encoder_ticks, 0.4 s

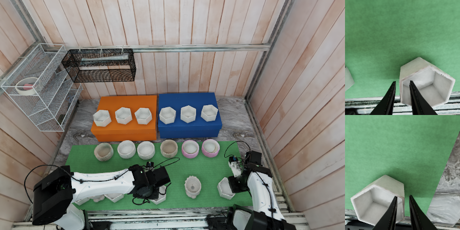R joints -21 59 29 -51 -5 -30, 155 -349 33, 17 4 -98, 15 -99 -1, 26. L joints -66 95 57 -48 -8 -61, 139 45 36, 16 -1 -99, -10 -99 -1, 25. Camera -120 -64 885, 64 -1 -77, -3 -100 -1
1805,2721,2377,1465,1990,1704,26,1292,3134,2700,1503,1955,1356,25

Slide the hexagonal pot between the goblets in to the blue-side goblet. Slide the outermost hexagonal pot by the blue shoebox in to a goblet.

1810,2721,2377,1464,1999,1710,7,1297,3134,2691,1511,1960,1361,7
